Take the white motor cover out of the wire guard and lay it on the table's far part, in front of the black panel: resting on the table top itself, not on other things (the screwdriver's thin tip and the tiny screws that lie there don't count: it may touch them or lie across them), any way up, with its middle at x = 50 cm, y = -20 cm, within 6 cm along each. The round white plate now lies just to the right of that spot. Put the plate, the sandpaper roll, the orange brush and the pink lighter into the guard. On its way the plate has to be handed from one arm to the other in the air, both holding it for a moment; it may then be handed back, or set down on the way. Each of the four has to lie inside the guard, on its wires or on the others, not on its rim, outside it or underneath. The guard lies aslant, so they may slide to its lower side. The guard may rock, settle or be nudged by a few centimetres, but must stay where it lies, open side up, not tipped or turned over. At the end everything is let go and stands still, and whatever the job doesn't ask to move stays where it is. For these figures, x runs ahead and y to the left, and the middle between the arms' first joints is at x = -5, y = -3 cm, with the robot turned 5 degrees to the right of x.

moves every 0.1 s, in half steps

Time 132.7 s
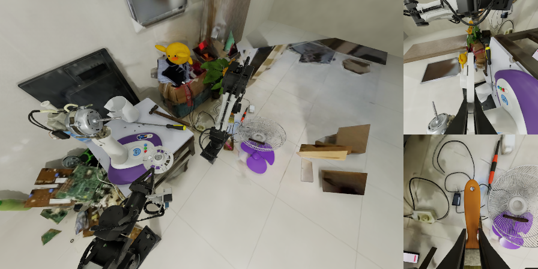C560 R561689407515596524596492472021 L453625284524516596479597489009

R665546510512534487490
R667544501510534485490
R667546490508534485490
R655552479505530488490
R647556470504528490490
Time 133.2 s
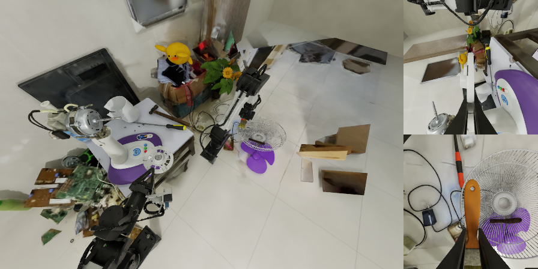C560 R594705402525595520583489445021 L453625284524516596479597489009

R623566470502524491490
R603574471501520490490
R575586481501512490490
R557594489502506491490
R541592499502502491490
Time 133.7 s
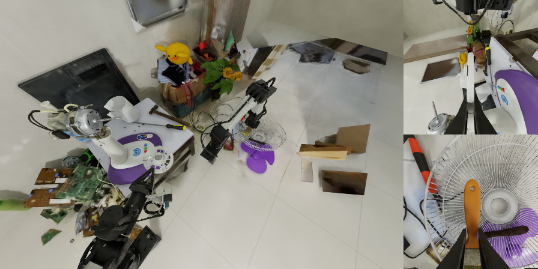C560 R607725395528595515575488435021 L453625284524516596479597489009

R534584504504500490490
R532566509505498491490
R530552511505498491490
R530532511505498491490
R529520510505498491490
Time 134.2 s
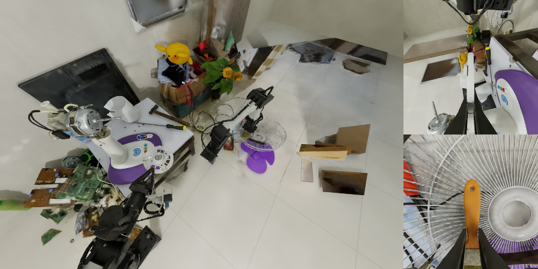C560 R608740395529595515575488435021 L453625284524516596479597489009

R524506506504498493490
R523500504502498494490
R521496503
R519496503
R517496502
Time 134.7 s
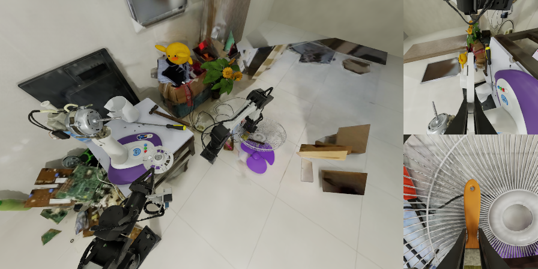C560 R609740396530594516575487435022 L453625284524516596479597489009

R515498498
R514498499
R508498499
hold
hold
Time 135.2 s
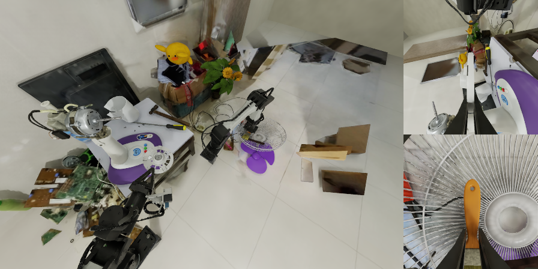C560 R611740396531594516575486435022 L453625284524516596479597489009

hold
R499502501500500500514
R499500501500500500514
R499500501500500500512
hold
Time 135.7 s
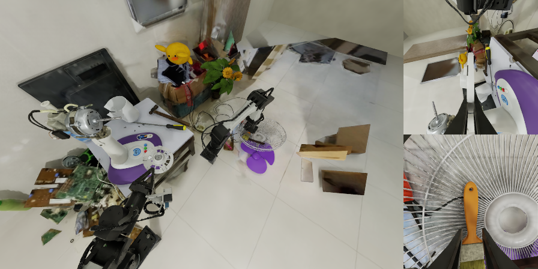C560 R611740396531594516575486435034 L453625284524516596479597489009

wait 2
R497484500
R497466500
R485446492496490502500
R477424487495482503500
R465402482492464503500
R458394481489450504500
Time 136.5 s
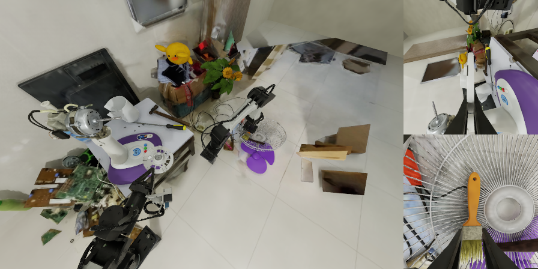C560 R607733392529595515581484443034 L453625284524516596479597489009

R431408466485434508500
R406428452480424514500
R387448440478420518500
R380460437477420520500
R381468438481424518500
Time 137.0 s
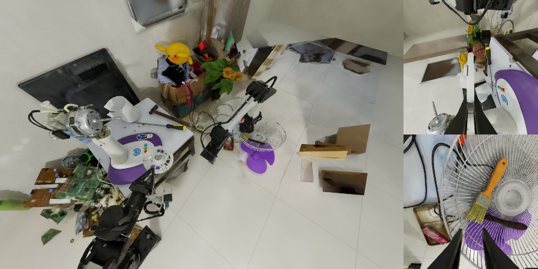C560 R590723381517598511598484484034 L453625284524516596479597489009

R382472441483426517500
R379476441484428518500
R380478445485428516500
R389486453488432513505
R400494457492436512505
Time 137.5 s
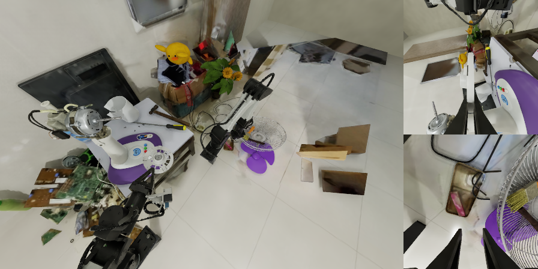C560 R567723367503600501596497527037 L453625284524516596479597489009

R426512469495446509500
R445530475496456507500
R468554485498470506500
R475566486498480506500
R491562498499490504500
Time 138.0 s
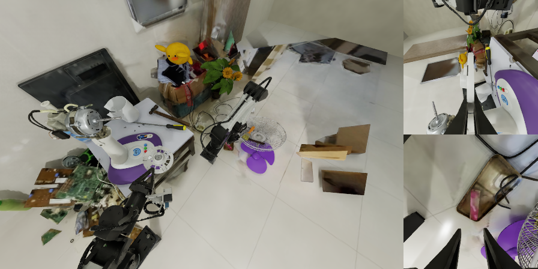C560 R559732363500600498588501547039 L453625284524516596479597489009

R505552507503494500500
R503528505
R493510496
R485498492
R481496488496498507500
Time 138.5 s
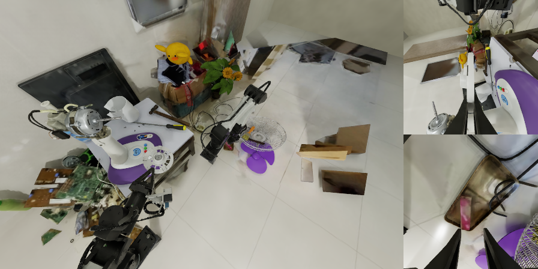C560 R563738366504600501587496549039 L453625284524516596479597489009

R481496486495498509500
R479496484495498509500
R478496486495498509500
R479496487495500509500
R481496486496500507500
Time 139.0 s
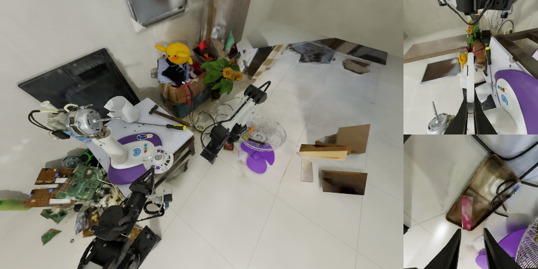C560 R562738366502600500587498549039 L453625284524516596479597489009

R485496490498500506500
R488496495
R497498503
R502498507
R503498505
R503498505
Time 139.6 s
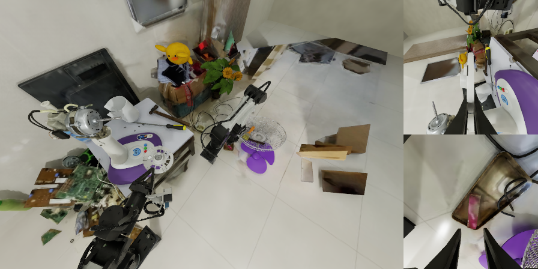C560 R560737364500600499587501549039 L453625284524516596479597489009

R503498505
R503498505
R504498504
R504498504
R504498504
R504498504
R503506505501504499500
R503516505501508499500
R503526505501510499500
R503536505501514499500
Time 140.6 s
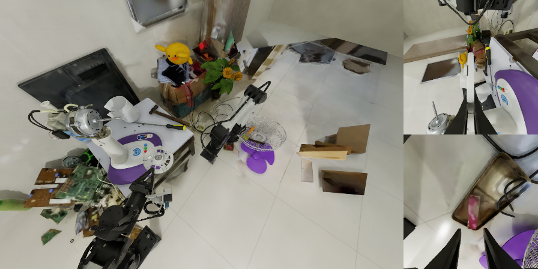C560 R560738364499600499588501548039 L453625284524516596479597489009

R499540501500512500500
R499538501500510500500
R500528503501508499500
R499522501501506499500
R496520499
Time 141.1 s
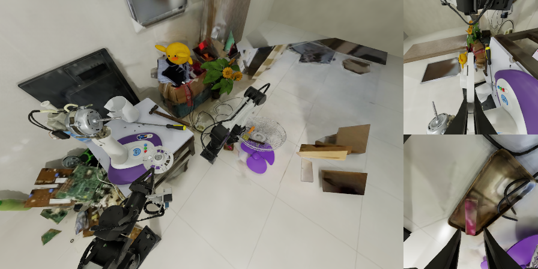C560 R560741365500600499589500546039 L453625284524516596479597489009

R497518500
R496518499
R496518499
R497514500
R499508501
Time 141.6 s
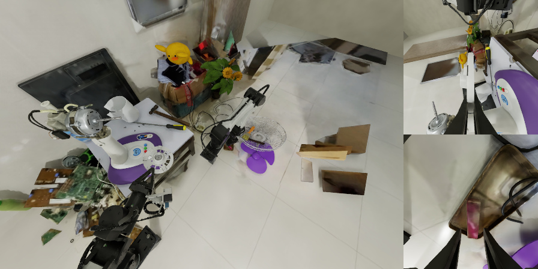C560 R560743364499600499590501544039 L453625284524516596479597489009

R503502503
hold
hold
hold
hold
R499508499
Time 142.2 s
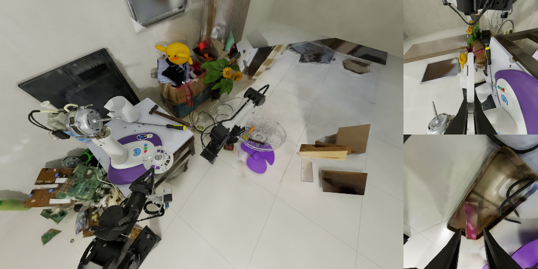C560 R560743365500600500590500544039 L453625284524516596479597489009

R499514499
R499518499
R500518500
R501516501
R503516503
